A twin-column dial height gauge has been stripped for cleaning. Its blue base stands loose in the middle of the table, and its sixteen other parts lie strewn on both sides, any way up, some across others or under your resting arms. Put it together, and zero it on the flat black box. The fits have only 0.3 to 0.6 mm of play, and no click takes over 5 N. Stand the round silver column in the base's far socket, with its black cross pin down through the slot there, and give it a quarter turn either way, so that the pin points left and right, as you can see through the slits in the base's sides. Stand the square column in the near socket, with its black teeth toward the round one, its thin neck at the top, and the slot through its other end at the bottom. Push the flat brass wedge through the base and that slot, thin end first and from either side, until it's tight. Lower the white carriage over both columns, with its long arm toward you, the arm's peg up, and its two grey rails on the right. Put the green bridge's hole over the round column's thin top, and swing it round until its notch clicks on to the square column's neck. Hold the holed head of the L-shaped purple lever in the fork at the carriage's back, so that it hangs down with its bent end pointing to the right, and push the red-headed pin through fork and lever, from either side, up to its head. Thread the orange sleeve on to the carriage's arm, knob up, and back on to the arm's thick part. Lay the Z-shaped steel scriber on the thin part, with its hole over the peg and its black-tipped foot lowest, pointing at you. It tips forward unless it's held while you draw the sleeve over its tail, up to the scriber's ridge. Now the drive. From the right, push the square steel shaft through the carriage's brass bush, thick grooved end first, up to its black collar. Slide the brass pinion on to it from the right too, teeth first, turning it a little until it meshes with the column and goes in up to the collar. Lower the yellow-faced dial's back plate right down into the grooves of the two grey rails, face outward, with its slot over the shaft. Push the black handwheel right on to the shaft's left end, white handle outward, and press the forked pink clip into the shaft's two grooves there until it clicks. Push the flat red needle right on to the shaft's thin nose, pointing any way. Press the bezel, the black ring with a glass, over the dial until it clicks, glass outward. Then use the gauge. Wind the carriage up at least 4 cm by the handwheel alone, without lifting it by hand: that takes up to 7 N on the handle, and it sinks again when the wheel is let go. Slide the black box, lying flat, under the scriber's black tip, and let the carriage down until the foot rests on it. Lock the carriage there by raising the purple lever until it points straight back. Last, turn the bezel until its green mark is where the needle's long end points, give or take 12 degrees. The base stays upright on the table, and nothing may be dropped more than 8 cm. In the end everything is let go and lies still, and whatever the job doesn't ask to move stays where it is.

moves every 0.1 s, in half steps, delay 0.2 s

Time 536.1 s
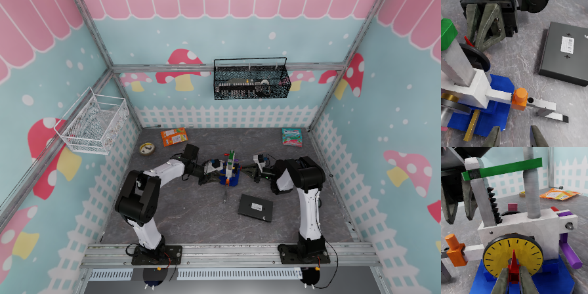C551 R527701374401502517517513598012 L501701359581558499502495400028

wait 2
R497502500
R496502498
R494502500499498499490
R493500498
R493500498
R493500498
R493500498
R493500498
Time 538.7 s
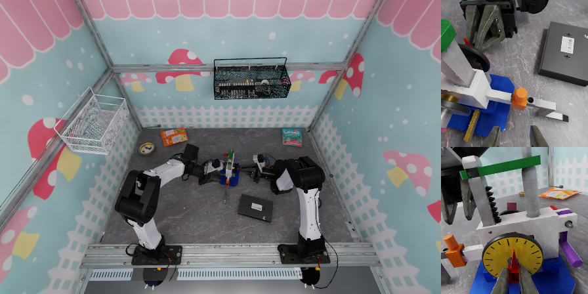C551 R527701374401503517517517597011 L501701359581558499502495400028

R505494506497500500490
R510498505507500499490
R510498505514500498490
R508500500520500498490
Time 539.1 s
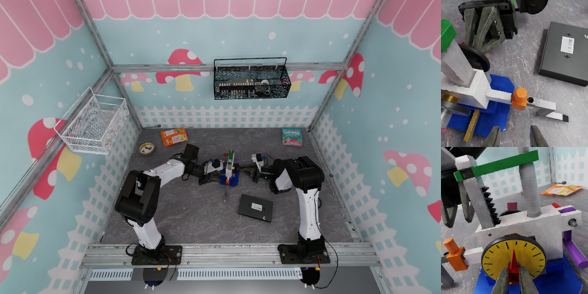C551 R525701374401503516516520597012 L501701359581558499502495400028

R506502497524500496490
R506500495523500498490
R507498493520500498490
R509496495513500499490
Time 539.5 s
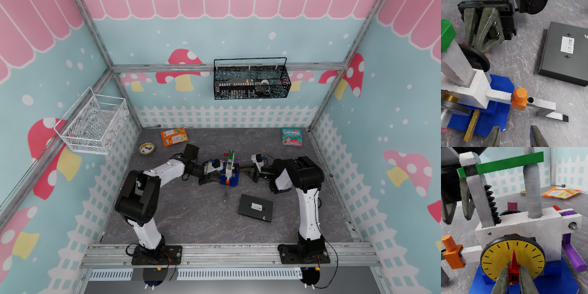C551 R525702374401503516516512598012 L501701359581558499502495400028

R509496495504500499490
R511494497494500503490
R514492500486500502490
R513494502482500504490
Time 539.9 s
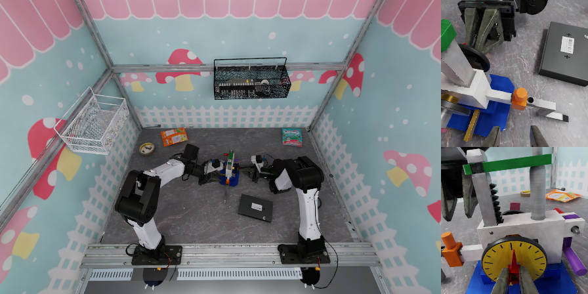C551 R525702374401503516516508598012 L501701359581558499502495400028

R513494505479502504490
R513496505479502504490
R513498505482502504490
R511498500491500503490
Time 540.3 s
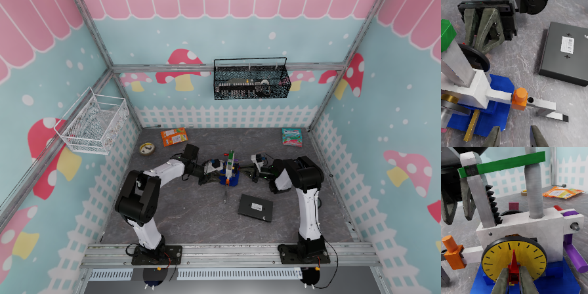C551 R525702374401503515516517597012 L501701359581558499502495400028

R510500499499500501490
R510498499508500500490
R510496499516500499490
R510496499514500498490
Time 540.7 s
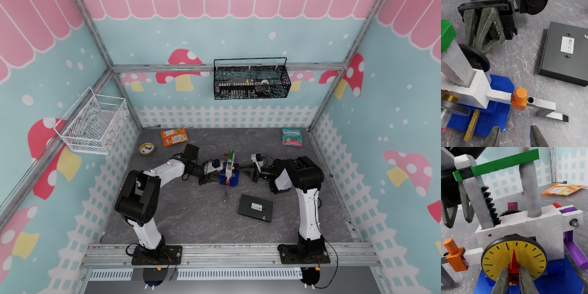C551 R525702374401503515515520597012 L501701359581558499502495400028

R510496499513500499490
R510496499508500500490
R510496499
R510496499
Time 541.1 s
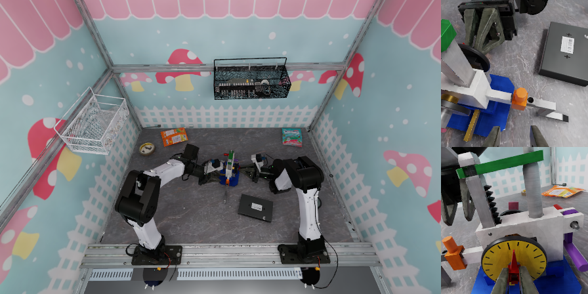C551 R525702374401503515516516597012 L501701359581558499502495400028

R510496499
R510496499
R508498500
R506498497
R506500497
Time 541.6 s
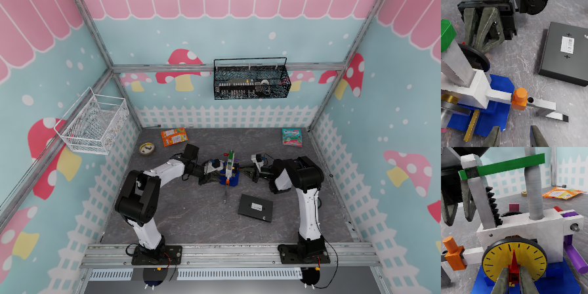C551 R525701374401502515515514598012 L501701359581558499502495400028

R504502499
hold
hold
hold
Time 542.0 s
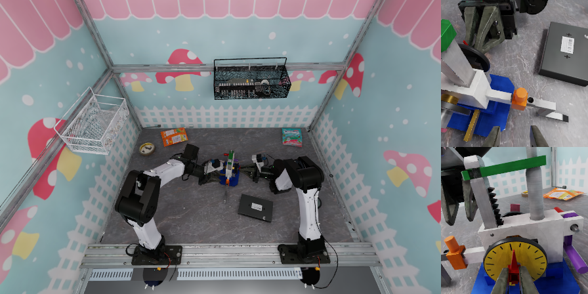C551 R525701374401502515515514598012 L501701359581558499502495400028

R497500500
hold
R496502501
R496500501
R496502501
R496502501
R496502501
hold
R494500503497498500490
R493500504496498498490
R489500505493498498490
R486500505492498500490
R487498504493498501490
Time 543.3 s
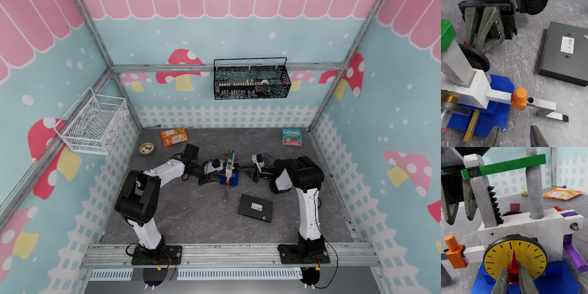C551 R525702374401503515515515598012 L501701359582558499502495400028

R489496503494498500490
R491498503
R491498503
R491496503
